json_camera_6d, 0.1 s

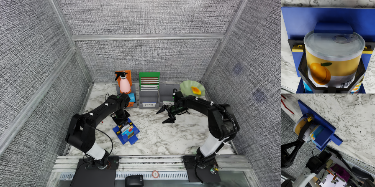R 143 170 822, -81 50 30, 55 83 10, 78. L -116 214 813, 10 72 68, 77 -49 40, 8. Camera 856, -2 -66 -75
{"right": {"position": [0.143, 0.170, 0.822], "rotation": [0.197, -0.243, 0.950, 0.549, 0.830, 0.099], "gripper": 0.078}, "left": {"position": [-0.116, 0.214, 0.813], "rotation": [-0.629, -0.486, 0.607, 0.771, -0.493, 0.403], "gripper": 0.008}}

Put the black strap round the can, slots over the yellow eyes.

{"right": {"position": [0.143, 0.170, 0.822], "rotation": [0.197, -0.243, 0.950, 0.549, 0.830, 0.099], "gripper": 0.078}, "left": {"position": [-0.120, 0.211, 0.822], "rotation": [-0.611, -0.419, 0.672, 0.776, -0.482, 0.406], "gripper": 0.000}}
